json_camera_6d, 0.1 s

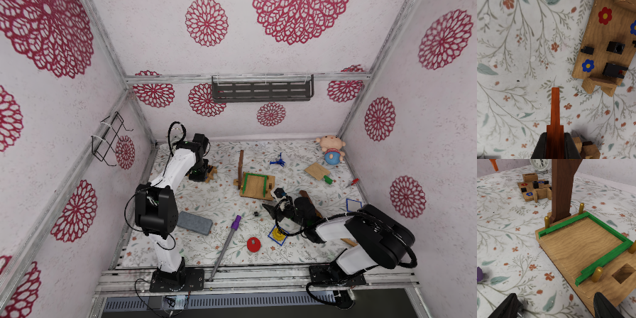R 137 187 880, -68 -27 69, 69 -56 46, 60. L -170 83 904, -2 47 88, 13 -88 46, 14. Camera 891, -1 -64 -77
{"right": {"position": [0.137, 0.187, 0.880], "rotation": [-0.262, -0.783, -0.565, 0.688, -0.562, 0.459], "gripper": 0.060}, "left": {"position": [-0.170, 0.083, 0.904], "rotation": [-0.991, -0.128, 0.045, 0.134, -0.876, 0.464], "gripper": 0.014}}

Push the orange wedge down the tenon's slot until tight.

{"right": {"position": [0.137, 0.187, 0.880], "rotation": [-0.262, -0.783, -0.565, 0.688, -0.562, 0.459], "gripper": 0.061}, "left": {"position": [-0.127, 0.072, 0.897], "rotation": [-0.978, -0.033, 0.206, 0.134, -0.856, 0.500], "gripper": 0.000}}
